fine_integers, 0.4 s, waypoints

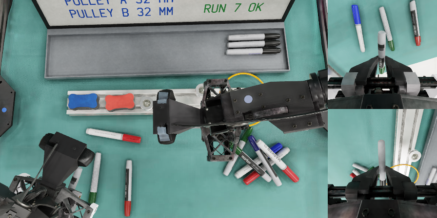R -50 -100 108, 4 -2 -100, 100 2 4, 13. L -198 203 103, 1 1 -100, -39 -92 -1, 13. Camera -130 1 681, 20 0 -98, 0 -100 -1
-5027,-9974,10768,21723,22162,193,1252,-19844,20302,10301,-30700,6152,-96,1311

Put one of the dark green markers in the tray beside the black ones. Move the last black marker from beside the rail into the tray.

8572,-20355,10288,21305,21788,966,0,-19825,20301,10286,-30698,6147,-98,0
